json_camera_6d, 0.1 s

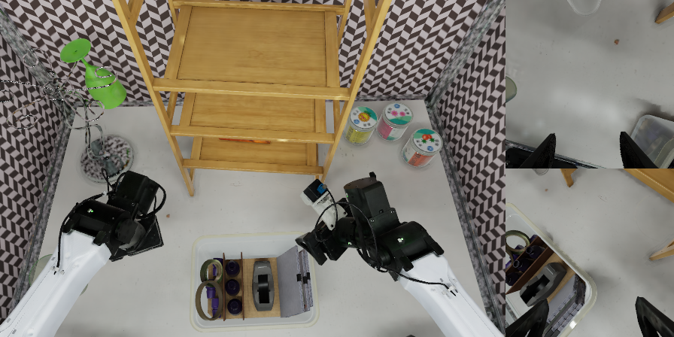R 130 128 788, -51 7 86, 69 -56 46, 86. L -244 157 801, -10 29 95, 94 -28 18, 60. Camera 941, -1 -47 -88
{"right": {"position": [0.130, 0.128, 0.788], "rotation": [-0.511, -0.828, -0.232, 0.695, -0.557, 0.456], "gripper": 0.086}, "left": {"position": [-0.244, 0.157, 0.801], "rotation": [-0.321, -0.915, 0.244, 0.942, -0.281, 0.184], "gripper": 0.060}}

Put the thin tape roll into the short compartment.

{"right": {"position": [0.146, 0.110, 0.780], "rotation": [-0.464, -0.850, -0.250, 0.740, -0.527, 0.419], "gripper": 0.085}, "left": {"position": [-0.244, 0.157, 0.801], "rotation": [-0.320, -0.916, 0.243, 0.942, -0.281, 0.184], "gripper": 0.060}}
